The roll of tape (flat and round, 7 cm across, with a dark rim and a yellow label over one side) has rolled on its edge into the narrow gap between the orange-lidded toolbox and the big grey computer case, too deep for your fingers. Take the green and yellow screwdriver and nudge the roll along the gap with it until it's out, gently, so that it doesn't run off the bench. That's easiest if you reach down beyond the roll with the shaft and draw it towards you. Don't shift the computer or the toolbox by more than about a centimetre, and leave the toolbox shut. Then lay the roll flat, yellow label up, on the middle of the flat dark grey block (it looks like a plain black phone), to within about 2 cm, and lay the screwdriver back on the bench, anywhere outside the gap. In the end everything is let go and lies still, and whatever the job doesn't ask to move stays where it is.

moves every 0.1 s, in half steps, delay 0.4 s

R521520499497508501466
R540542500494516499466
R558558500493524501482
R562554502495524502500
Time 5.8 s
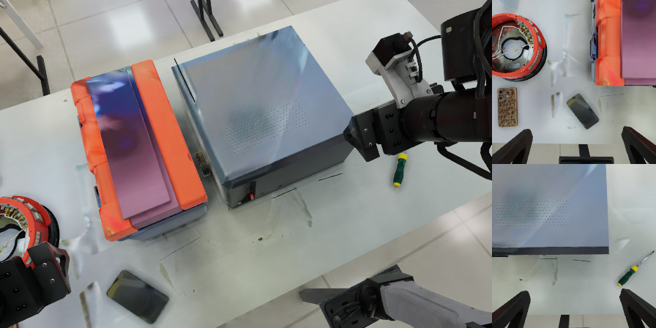C565 R551598315480586547592499540092 L426600258481589542590499543092

R562548506499524502500
R541528507504516502500
R538534508504516502500
R542538510504518502500
R555550510501522503500
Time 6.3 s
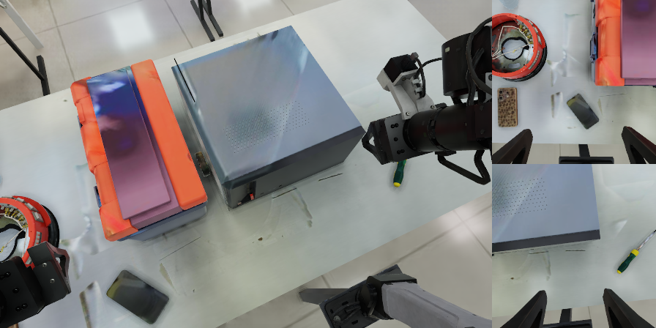C565 R562610314488591541597501525059 L426600258481589542590499543092

R541536512502516501500
R539536515502516501500
R543542517502518501500
R556560517497524501500
R544548515497518501500
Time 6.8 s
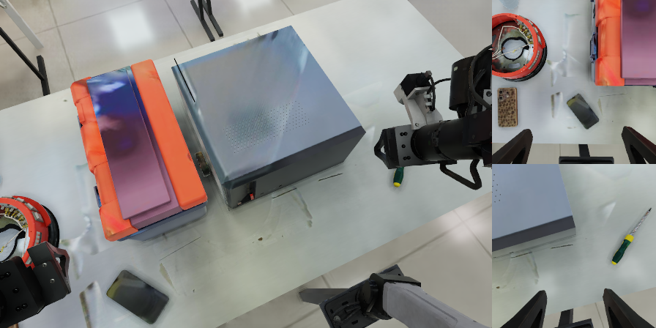C565 R572621314493592538599503511059 L426600258481589542590499543092

R544548520498518499500
R549552523498522499500
R558568523494528499500
R546554519494522499500
R547554522496524498500
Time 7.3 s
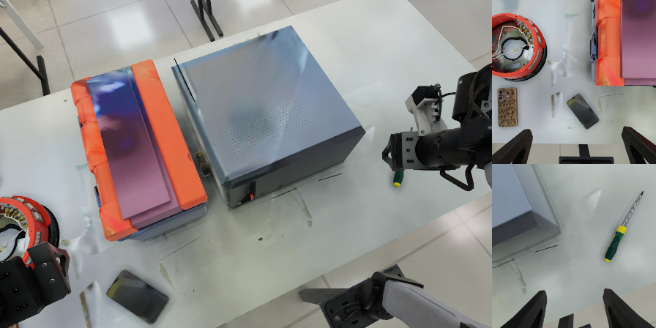C565 R580630316497593536600503501059 L426600258481589542590499543092

R552554522496526498500
R561568522494530499500
R550556516494524499500
R546556519495524497500
R546554521496524496500
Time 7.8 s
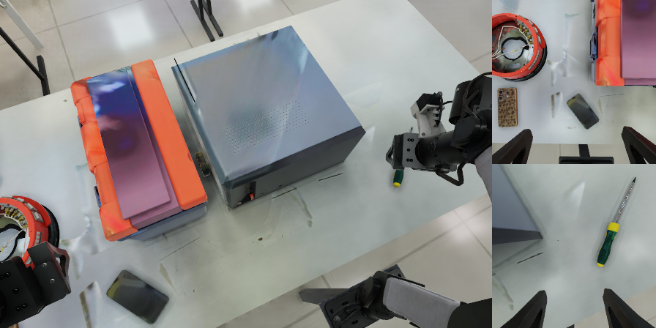C565 R588641319501595533599503488059 L426600258481589542590499543092

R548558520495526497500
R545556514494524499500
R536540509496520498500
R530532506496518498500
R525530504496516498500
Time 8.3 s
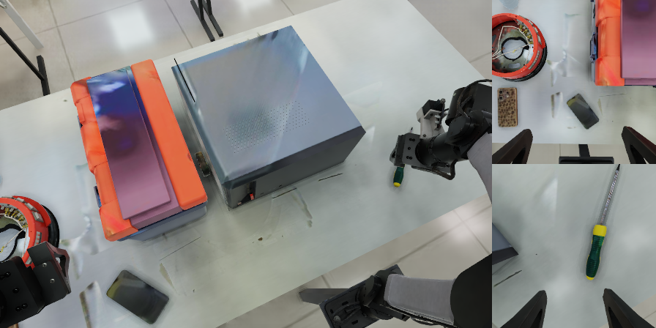C565 R596653323504596527597503475059 L426600258481589542590499543092

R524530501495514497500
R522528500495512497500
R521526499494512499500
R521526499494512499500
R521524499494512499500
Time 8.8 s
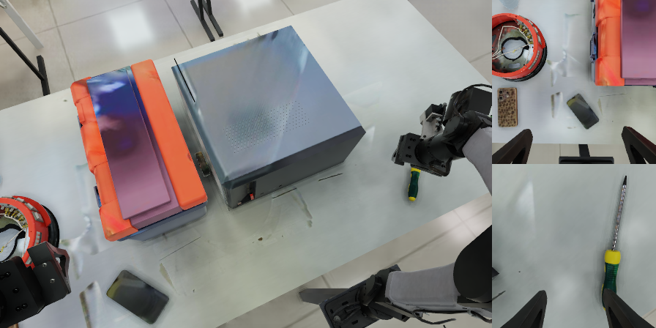C565 R600658326507596526595502468059 L426600258481589542590499543092

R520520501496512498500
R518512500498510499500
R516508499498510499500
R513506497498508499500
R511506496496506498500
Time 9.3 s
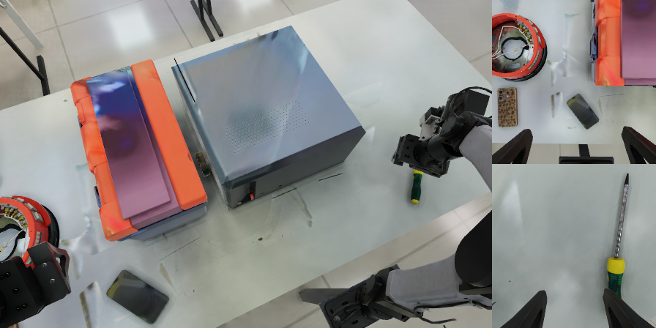C565 R602663326507597523594501465059 L426600258481589542590499543092

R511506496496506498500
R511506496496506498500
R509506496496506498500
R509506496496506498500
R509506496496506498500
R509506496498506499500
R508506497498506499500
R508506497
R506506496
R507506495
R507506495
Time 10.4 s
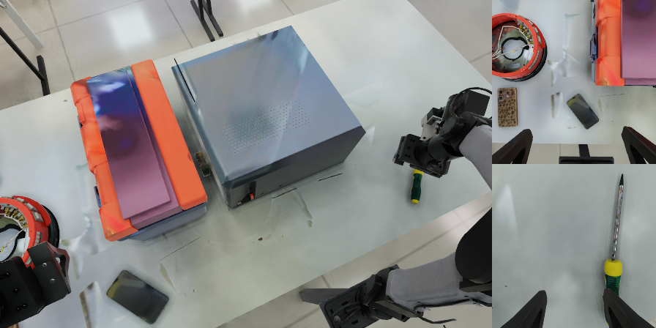C565 R603663327508597523593501463059 L426600258481589542590499543092

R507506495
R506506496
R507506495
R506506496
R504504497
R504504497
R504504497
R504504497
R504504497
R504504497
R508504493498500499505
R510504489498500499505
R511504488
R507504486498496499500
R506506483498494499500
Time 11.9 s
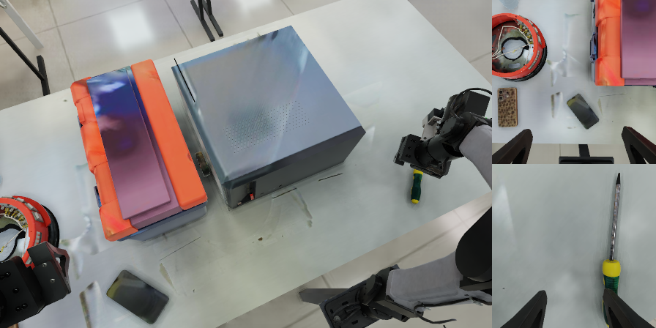C565 R604663326509597523592500461060 L426600258481589542590499543092

R505504485498492499500
R505502485500490500500
R505498485500490500500
R503498486502490501500
R502496487502488501500
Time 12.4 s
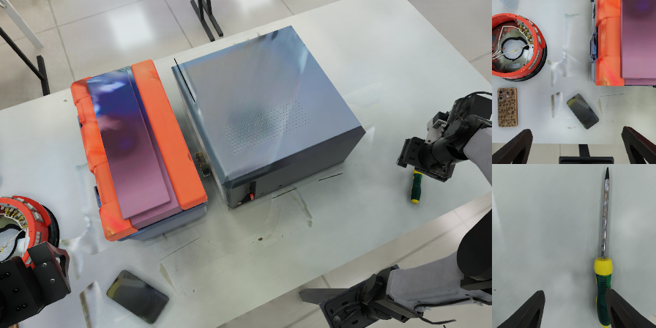C565 R607664324509597521591500459063 L426600258481589542590499543092

R502496487504488502500
R501492489504488500500
R501492489504488500500
R500490491506488501500
R498486495506488501500
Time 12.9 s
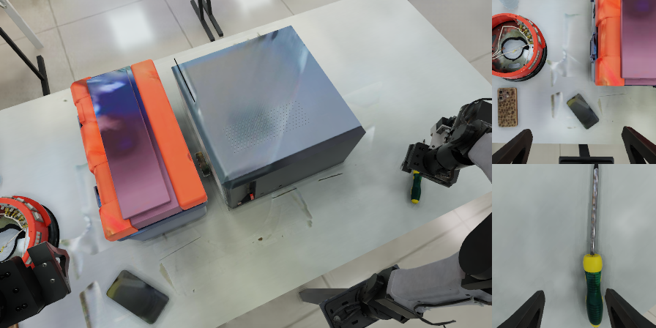C565 R610666321510598520592499460063 L426600258481589542590499543092

R499486493506488501500
R496486494508488502500
R496486494508488502500
R496488494508488502500
R496488498510486503500
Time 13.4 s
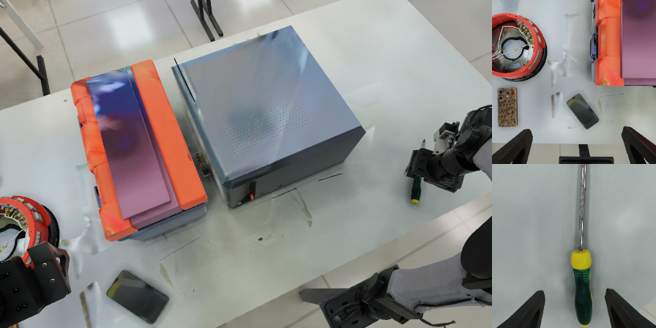C565 R612667318510598518592498461063 L426600258481589542590499543092

R494488499510488503500
R494492499510488503500
R493494501510488503500
R492494503510488503500
R491496504510488503500
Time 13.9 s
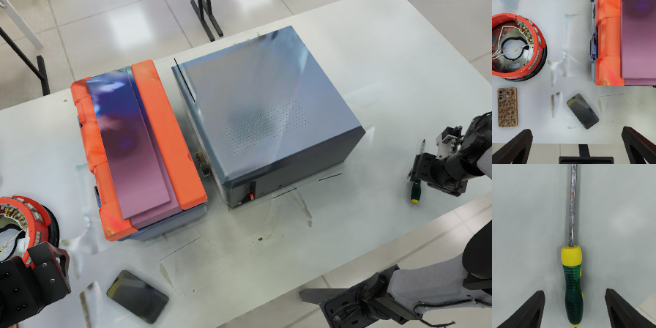C565 R614669315510598518593498462063 L426600258481589542590499543092

R488498505510490503500
R488500505508490502500
R487502507507490504500
R489504508507490504500
R489506508507492504500
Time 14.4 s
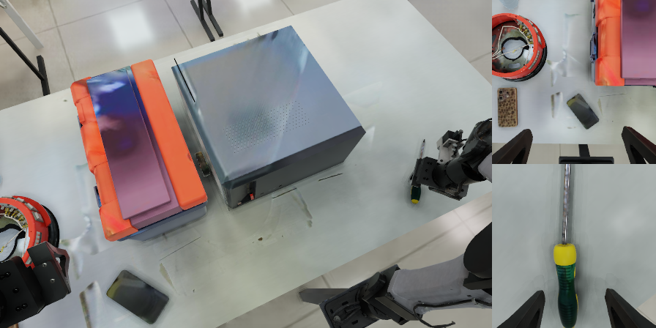C565 R615670314510598519593498464063 L426600258481589542590499543092

R487512504506492505500
R487516504506492505500
R487516504504492504500
R486518506504492506500
R486518506504492506500
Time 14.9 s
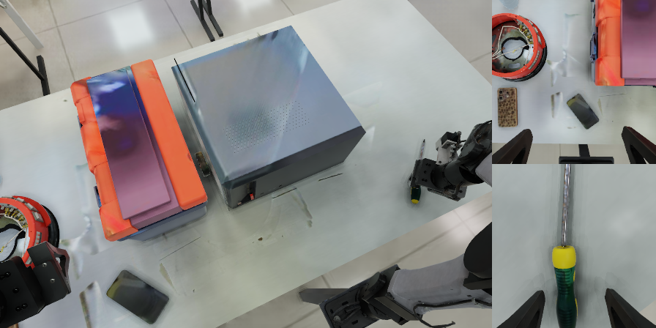C565 R615672315511597520593497464063 L426600258481589542590499543092

R486518506504492506500
R485518504504492506500
R484518505504492506500
R500500500500500500500
R500500500
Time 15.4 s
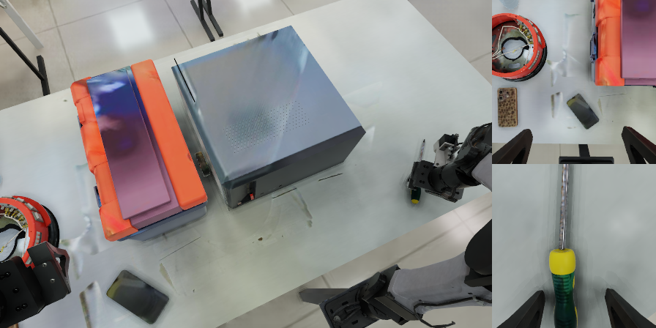C565 R615675315511597520593497464063 L426600258481589542590499543092

hold
hold
R490500502499500502460
R482498504499500502460
R482498504500498500460
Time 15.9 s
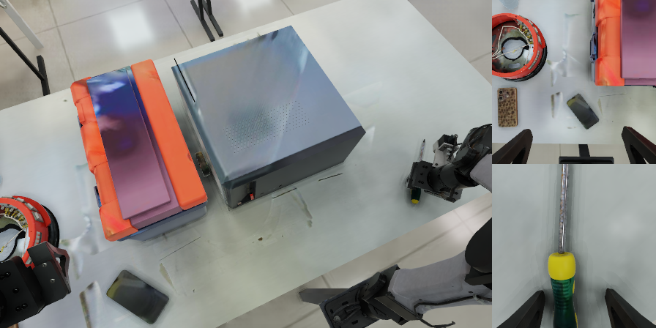C565 R616675315511597521593497464063 L426600258481589542590499543092

R487498503500498500476
R482476500506490501480
R479454498511482501480
R470420494520468501480
R462388492527456500490
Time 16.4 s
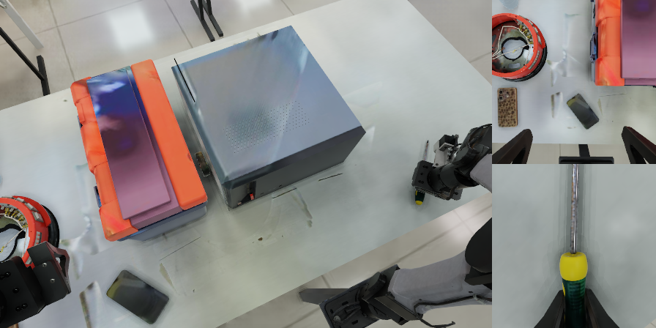C565 R616675315512597521593497462021 L426600258481589542590499543092

R451380486530448504490
R440386481529444505490
R424400477527438509490
R417402478527436509490
R407404476529434510490
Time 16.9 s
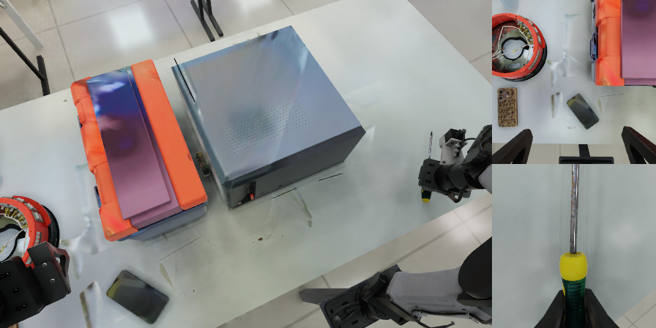C565 R614662314512594532596497474021 L426600258481589542590499543092

R401406475529434510490
R395414472527436509490
R394422471526438511490
R406438477522448509490
R405442475521450511490
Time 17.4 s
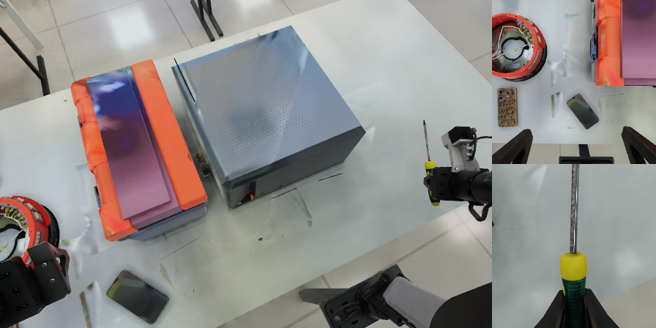C565 R604648308497590544600501503021 L426600258481589542590499543092

R402444473521450511490
R404446472521452511490
R397448468521452511490
R392450466520448510490
R396456470519452512490
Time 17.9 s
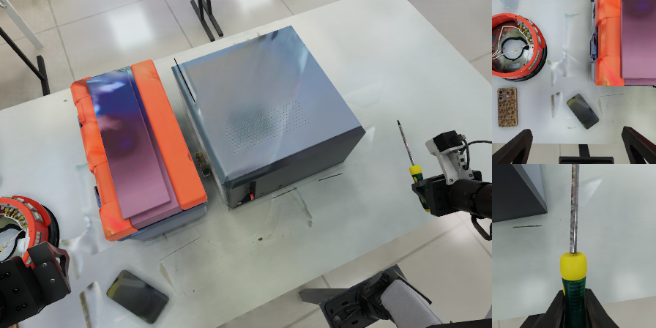C565 R591640302483586548595503530021 L426600258481589542590499543092

R392460466516450513490
R388464464514448512490
R396466466514454512490
R394470462512452511490
R392476457511452510490
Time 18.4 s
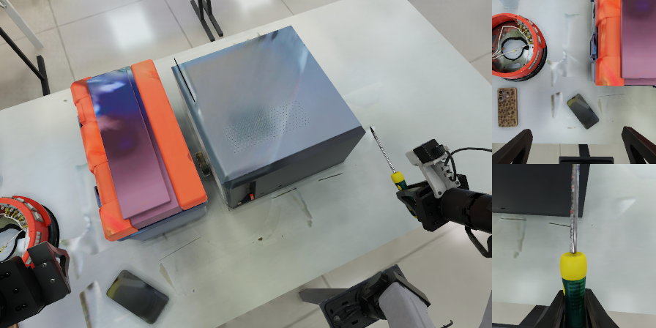C565 R576635296469583547585501553021 L426600258481589542590499543092

R401482461508456511490
R401488457506458510490
R400496454502458510490
R413498459500466509490
R419504461498468504490
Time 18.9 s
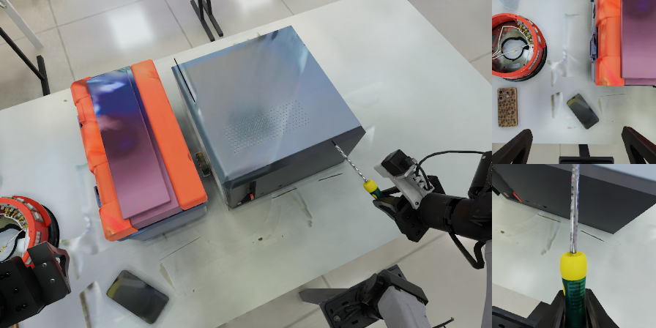C565 R562632292459581541568497573021 L426600258481589542590499543092

R423510466498468499490
R433508473500472500490
R436510477501474498490
R431514481503474495490
R437512482503476495490
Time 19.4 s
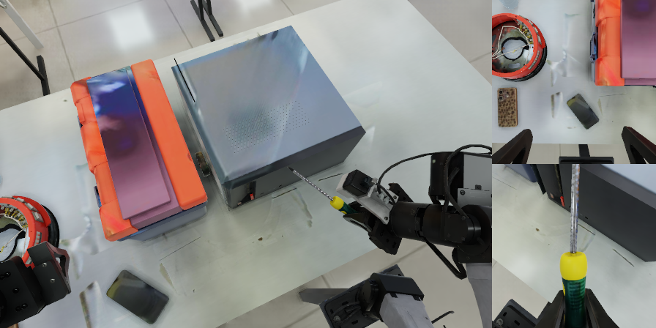C565 R545633284450582526545499589021 L426600258481589542590499543092

R437514484503476495490
R434520489501476494490
R440518490501476494490
R435520487501474494490
R431522485503470495490
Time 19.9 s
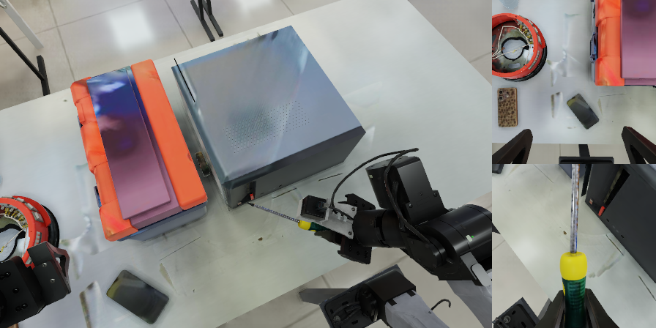C565 R533636279450585515525498597021 L426600258481589542590499543092

R437514486504472497490
R435518487504470497490
R432522488506470496490
R435516487507470499490
R437524491509470500490
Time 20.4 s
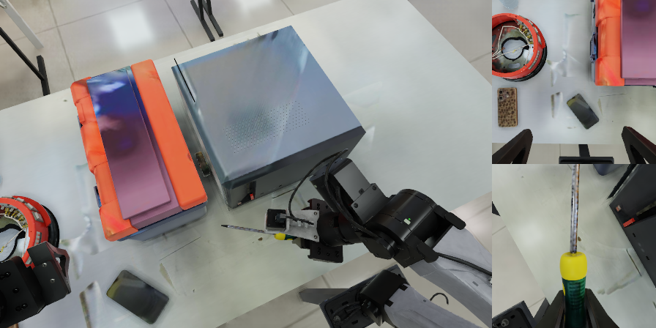C565 R521644275459591500504502600021 L426600258481589542590499543092

R437530497511470501490
R437538495509468500490
R445548494510466498490
R454548497511468501490
R462548496513470502490
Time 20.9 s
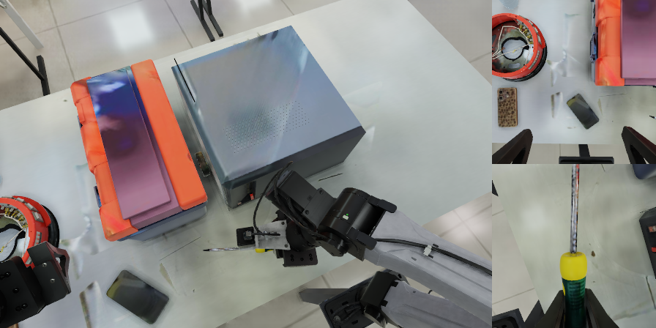C565 R513653272468594493488503599021 L426600258481589542590499543092

R470546494510472503490
R479534492508478502490
R481528493505480503490
R484522492505482503490
R488524489504482502490
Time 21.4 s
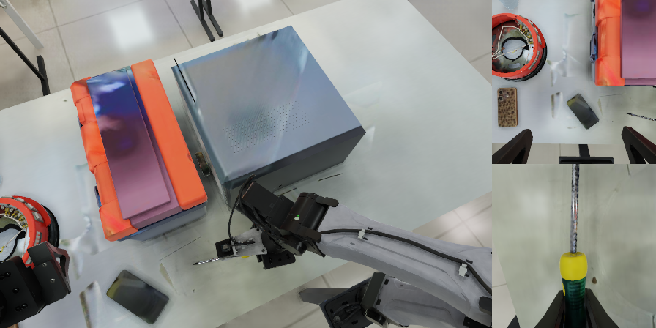C565 R506665272475596492474501597021 L426600258481589542590499543092

R491522487502482501490
R492520485502484501490
R492518485502484501490
R493518483502484501490
R494516486503484499490
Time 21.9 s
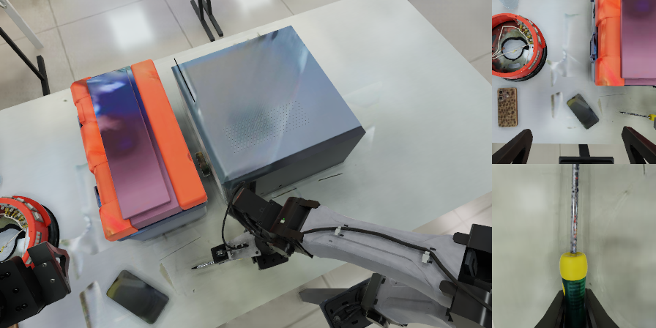C565 R504670273476597493469499595021 L426600258481589542590499543092

R496510485502486501490
R496506485502488501490
R496502485499490502490
R499502484499490502490
R499502484499490502490
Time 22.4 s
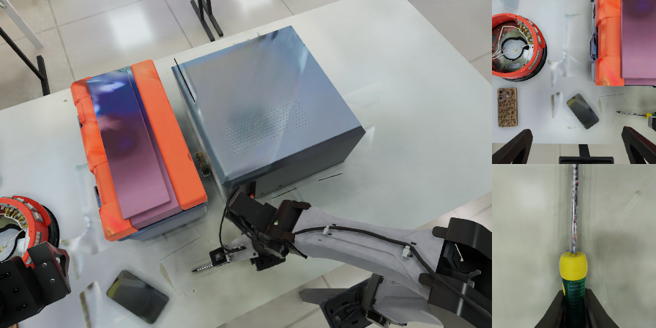C565 R503674273477597494466498594021 L426600258481589542590499543092

R499500484499490502490
R499500484497490501490
R499500484497490501490
R499500484497490501490
R499500484497490501490
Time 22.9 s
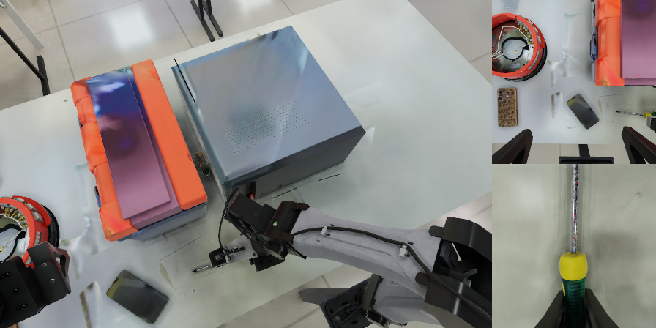C565 R503674273477597494466497594021 L426600258481589542590499543092

R499500484499490502490
R499500484497490501490
R500500487497494501490
R501498489
R501498489
R501498489
R501500489
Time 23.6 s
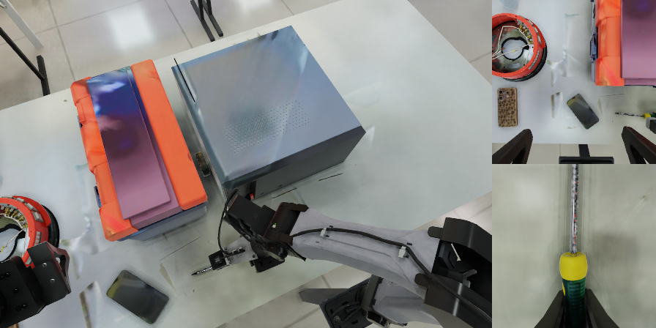C565 R503674272477597494463497593021 L426600258481589542590499543092

R501498489
R501498489
R500498491
R502498492
R502498492
R502498492
R502498492
R502498492
R500498491497496501540 L500500500500500500468
R499498493497498501540 L500500500500500500468
R498496495499498502540 L500500500500500500483
R498496495499498502532
R498496495499498502526
R498496495497498501511
R500496496
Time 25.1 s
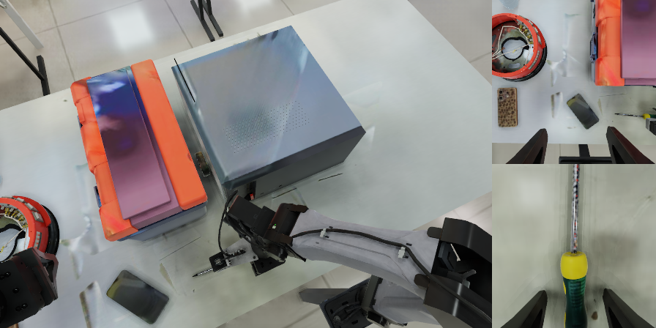C565 R503674272478597494462497592064 L426600258481589542590499543061

R498496495
R497496496
R499468497498510504500
R500438500499518506500
R505410503500528509500 L511506501497506501500
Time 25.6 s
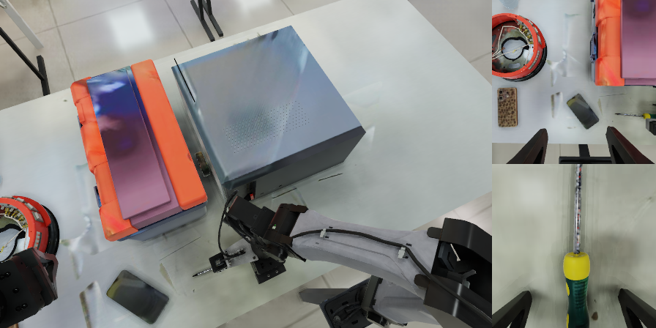C565 R503674272478597494461497592089 L426600258481589542590499543061

R507392508500536509500 L521512502495510502500
R510390512499542506500 L529520501491514504500
R512422511497534501500 L525516499491512504500
R527428518498538499500 L533518497489518508500
R538428526498542499500 L541522494486524511500
R540418531501544503500 L550528494483528512500
R545412543504548504500 L551530492482528513500
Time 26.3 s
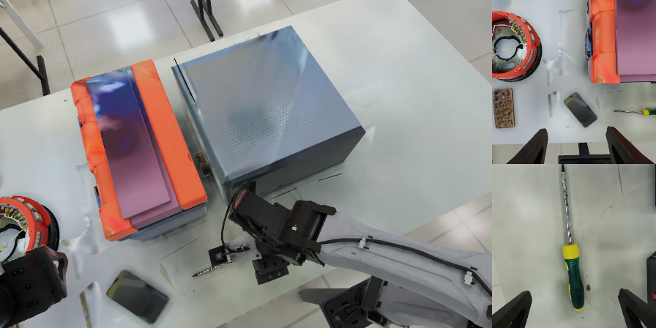C565 R503658272470595498475494597089 L429603259485590540593498538061

R554418548503550504500 L552532490481530515500
R557430547504548502500 L546530489482528513500
R562434549504548502500 L546530489482528513500
R567436549504546502500 L546532489481528515500
R564438550503544504500 L546532489481526515500
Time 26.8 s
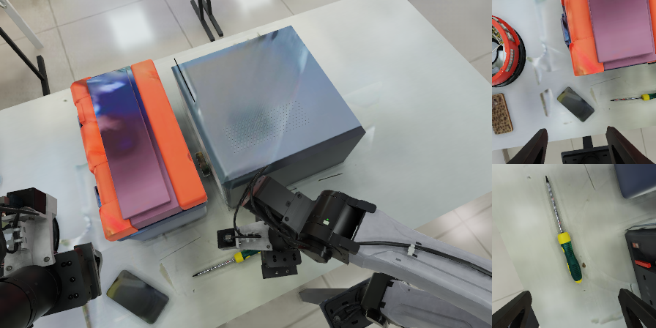C565 R509646276468595503496496600089 L440609261489594534598504520061

R567438549504544504500 L545534491481526515500
R566438547504544506500 L544538493479526514500
R563440543504542506500 L539540493479524514500
R563436543503542508500 L542544497478526513500
R562436540503542508500 L544546497475526514500
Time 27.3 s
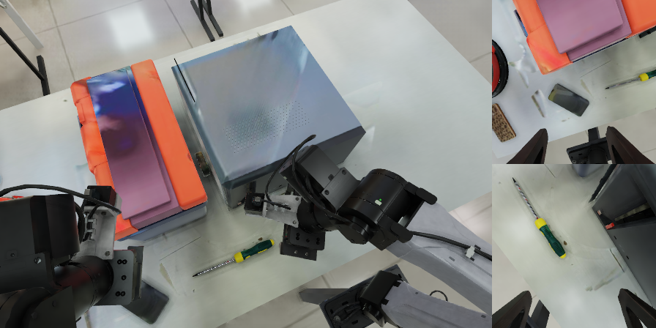C565 R521637284468594511521496598089 L452615262491596527599510499061

R559438539502538510500 L541544498478524513500
R558436536502538510500 L541546498478526513500
R560436537502538510500 L543548499478526513500
R554440534502536510500 L542546501479526514500
R555444537500536509500 L543548504479526514500
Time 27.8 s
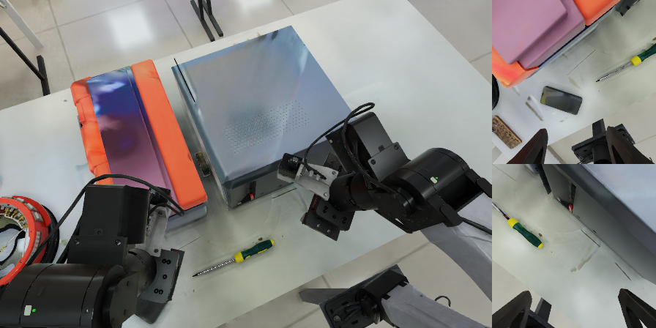C565 R534628294470593521547495588089 L463622263491598518596513477061

R557446538499536511500 L545548505481528515500
R554448539499534511500 L540546505481528515500
R555444537502536510500 L544550506481530515500
R555444537500536509500 L544550506478530516500
R554446536500534509500 L542548505481530515500
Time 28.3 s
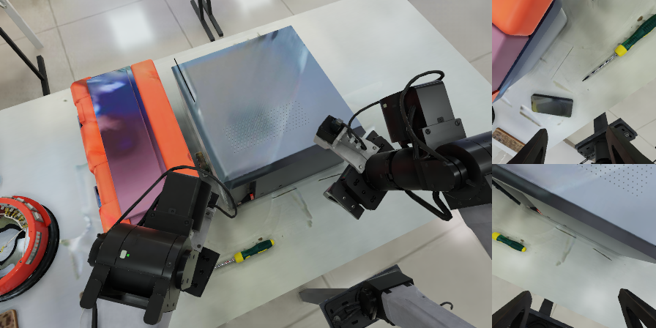C565 R546619302473592530567496574089 L474631264489599508590513458061

R548452533499534511500 L546548510481532515500
R542458528499532511500 L551544514482536513500
R534464522500526509500 L546536516485532512500
R521472513500520509500 L549540518485534512500
R509480504501512507500 L550542516483536512500
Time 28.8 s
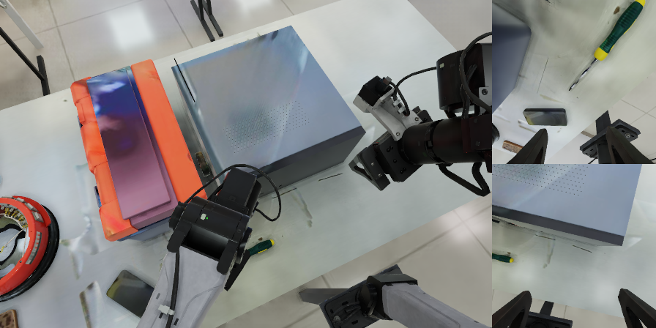C565 R557610310477590536581497558089 L485641265484599497580511441061

R504486502499510506500 L548538515485534512500
R504486502502508505500 L546542514483532512500
R504484504502508505500 L538536513483530512500
R504484504502508505500 L535534511486528511500
R504484504502508505500 L527528505486526511500
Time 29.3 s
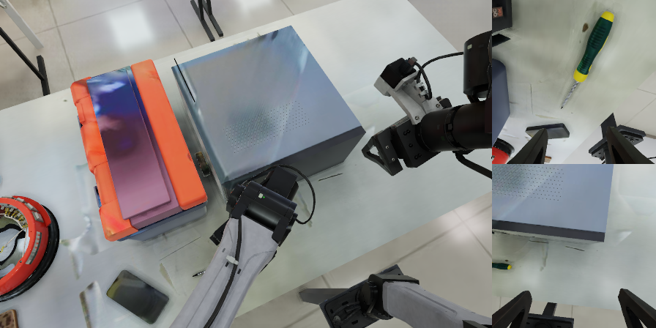C565 R561608313478590537586499552089 L497651269479597491566507425061

R504484504502508505500 L516518499488520510500
R504484506502508505500 L512514499488518510500
R505484507503508504500 L508512497488516510500
R505484507503508504500 L507512495487516512500
R506484505503508504500 L504512491487514512500
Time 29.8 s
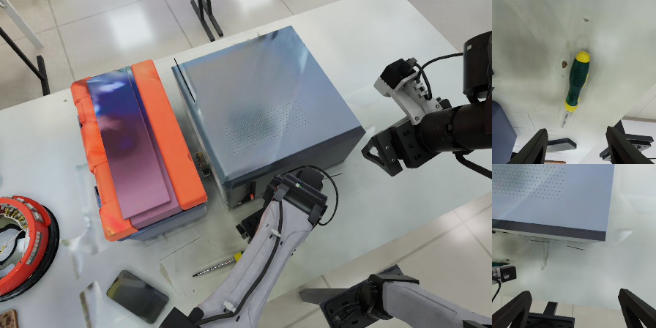C565 R561608312478590537586500551089 L506659272475596488555503416061

R506484505503508504500 L501510489487514512500
R506484505503508504500 L499508488487512512500
R506484505503508504500 L499510488487512513500
R504484504503508504500 L496506487487512513500
R504486504503508504500 L490504484487510513500
